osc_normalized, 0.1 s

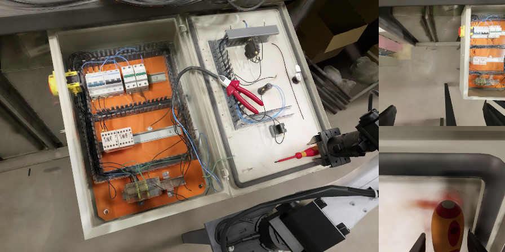R 149 -539 -160, 18 4 -98, -98 1 -18, 43. L 278 275 318, 47 1 -88, -2 -100 -2, 92. Camera 56 1 549, 34 -25 -91, -30 -94 15

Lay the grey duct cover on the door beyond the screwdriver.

[-0.001, 0.001, 0.047, 0.004, 0.002, 0.000, 0.05, 0.000, 0.000, 0.000, 0.000, 0.000, 0.000, -1.00]
